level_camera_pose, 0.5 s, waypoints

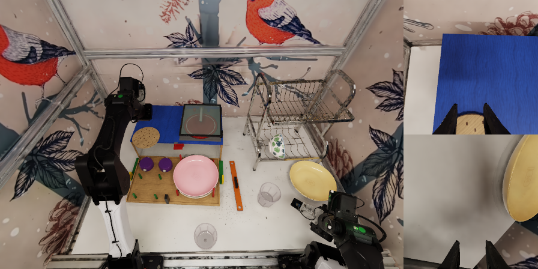R 437 731 192, 28 89 37, 54 -46 70, 27. L -259 568 593, 1 80 60, 100 1 -2, 30. Camera 797, -1 77 64, 100 1 0
R609683298528589537554454570027 L435642398501580560600501498030

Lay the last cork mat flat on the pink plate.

R611682310522588542540452578028 L440640398503574567599488509030
